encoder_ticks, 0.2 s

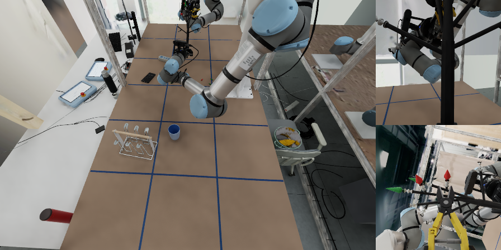R joints 52 -67 104 28 124 120, 365 -154 524, -8 99 8, 24 10 -97, 50. L joints -45 -136 -72 -209 -137 -34, 421 18 369, -26 -95 -17, -96 26 0, 15. Camera 373 1108 1006, 2 -57 -82, -100 -4 0
2637,1283,3231,2365,3455,3418,50,1532,503,1232,-332,488,1665,15

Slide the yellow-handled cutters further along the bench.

2637,1314,3211,2354,3456,3418,50,1532,503,1232,-332,488,1665,0
